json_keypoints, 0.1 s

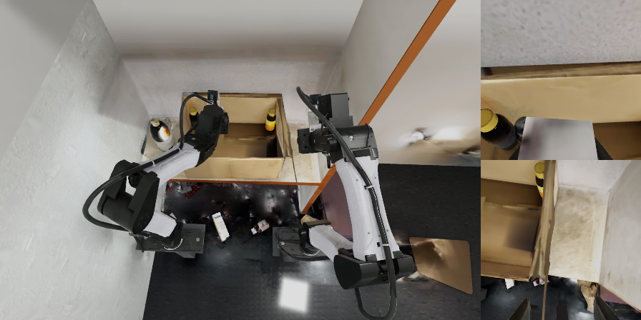R 246 -188 642, 54 9 -84, 17 -99 0, 47. L 409 99 543, 91 -3 -42, -4 -100 -1, 44. Camera -154 -14 1269, 46 3 -89, 4 -100 -1
{"right": {"points": [181.3, -198.9, 742.6, 240.8, -154.5, 642.5, 251.9, -220.6, 642.2]}, "left": {"points": [300.8, 102.7, 593.8, 408.3, 67.7, 542.4, 410.5, 131.2, 543.2]}}

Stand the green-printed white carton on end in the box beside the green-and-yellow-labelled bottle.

{"right": {"points": [181.6, -198.8, 742.5, 241.0, -154.3, 642.4, 252.1, -220.5, 642.1]}, "left": {"points": [314.3, 107.9, 568.4, 422.6, 98.5, 516.7, 422.6, 118.5, 516.9]}}
